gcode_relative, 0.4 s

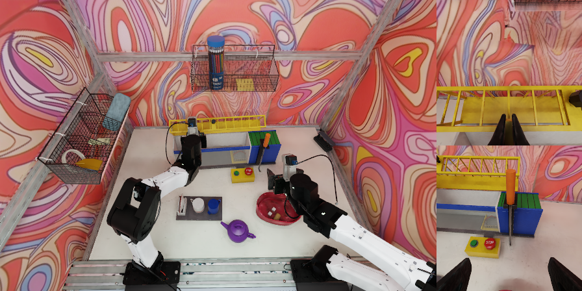R 299 -168 236, 93 15 -34, 16 -99 0, 80. L 500 164 257, 99 7 -8, 7 -100 0, 8. Camera -118 65 891, 64 -1 -77, -1 -100 0

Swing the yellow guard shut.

T1 G91 G1 X0.0 Y0.0 Z0.0 A0.0 B0.0 C0.0 S80.1
T2 G91 G1 X-34.9 Y-2.3 Z-46.7 A0.0 B0.5 C-0.2 S5.0
